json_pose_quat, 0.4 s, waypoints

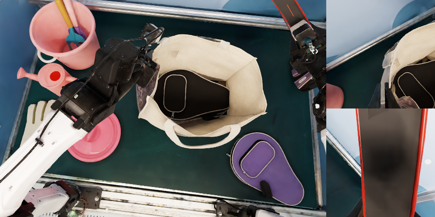R 512 -317 333, 94 24 -25, 34 -65 68, 41. L 427 73 300, 80 -32 -51, -47 -86 -19, 8. Camera 150 7 803, 25 2 -97, 11 -99 1
{"right": {"position": [0.512, -0.317, 0.333], "rotation": [0.162, 0.688, 0.389, 0.591], "gripper": 0.041}, "left": {"position": [0.427, 0.073, 0.300], "rotation": [0.037, 0.830, -0.259, 0.493], "gripper": 0.008}}

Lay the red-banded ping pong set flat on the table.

{"right": {"position": [0.547, -0.348, 0.301], "rotation": [0.262, 0.645, 0.449, 0.560], "gripper": 0.000}, "left": {"position": [0.423, 0.076, 0.295], "rotation": [0.032, 0.838, -0.252, 0.484], "gripper": 0.000}}
